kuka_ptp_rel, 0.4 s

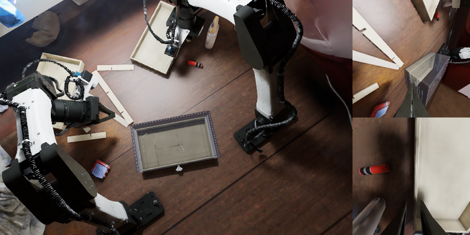R joints 6 119 88 -61 -2 -114, 379 -204 34, -3 3 -100, 86 50 -1, 26. L joints -4 112 81 -82 40 33, 274 124 99, -34 -62 -71, -33 -63 70, 0. Camera 46 56 856, 15 -10 -98, -56 -83 0

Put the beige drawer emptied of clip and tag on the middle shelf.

R: PTP_REL {A1 0.07, A2 0.05, A3 0.00, A4 -0.07, A5 0.35, A6 0.24}
R: GRIP(0.0)
